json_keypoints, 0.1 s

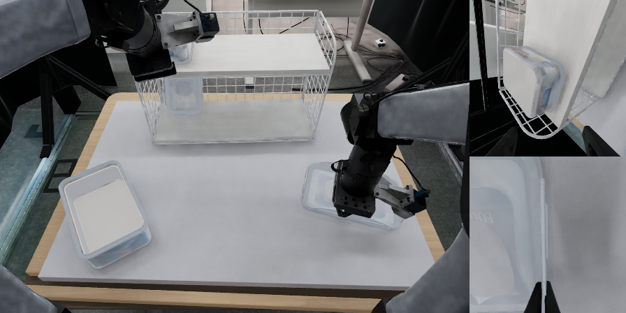R 256 -231 25, 0 1 -100, -96 28 1, 5. L 440 124 261, 74 5 -67, -64 -23 -73, 69. Camera -67 -29 556, 66 2 -75, 2 -100 -1
{"right": {"points": [256.6, -231.8, 145.5, 268.3, -234.0, 25.4, 244.0, -227.1, 25.5]}, "left": {"points": [351.1, 117.7, 341.3, 412.2, 114.0, 229.0, 468.8, 134.4, 293.9]}}

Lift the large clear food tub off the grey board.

{"right": {"points": [255.5, -231.7, 173.3, 263.9, -233.3, 53.2, 244.7, -227.7, 53.4]}, "left": {"points": [300.7, 146.8, 315.1, 340.9, 130.3, 196.3, 394.3, 175.8, 235.1]}}
